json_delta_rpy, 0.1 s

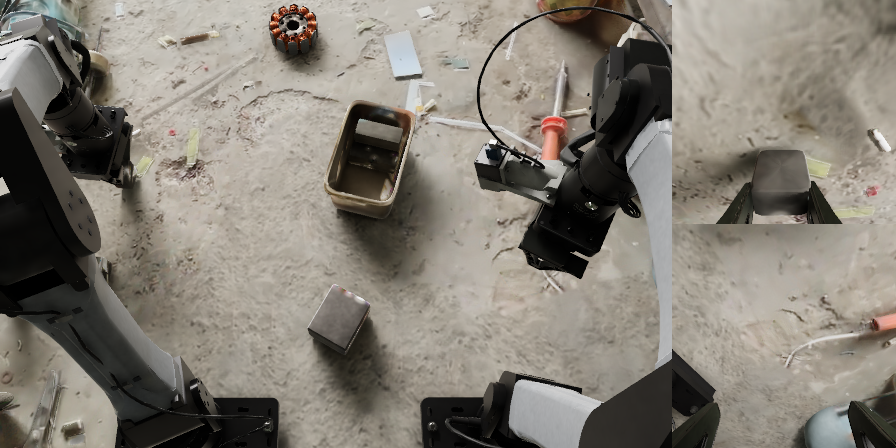R 214 -237 149, -1 0 -100, 86 -50 -1, 89. L 353 336 42, 1 0 -100, 99 -10 1, 36. Camera -2 9 724, 36 1 -93, 0 -100 -1

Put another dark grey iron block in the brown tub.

{"right": {"grip": 0.97}, "left": {"position": {"x": -1.8, "y": -4.4, "z": 8.0}, "rotation": {"roll": -0.2, "pitch": 0.5, "yaw": -1.2}, "grip": 0.00}}
